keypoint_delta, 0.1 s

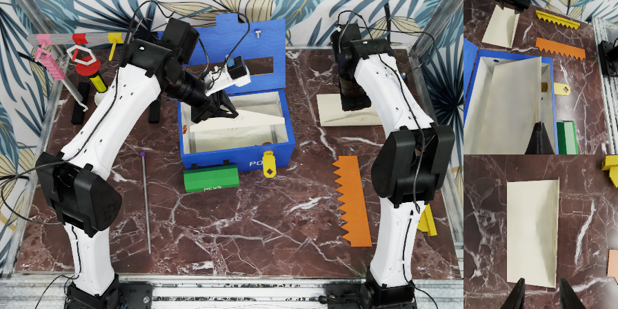R 312 753 476, 36 92 17, 4 16 -99, 38. L -11 633 371, 74 67 -9, 9 -23 -97, 1. Camera 867, -2 92 40, 100 2 0

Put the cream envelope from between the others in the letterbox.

R503504496512500482508493490 L497543504504499508504497499
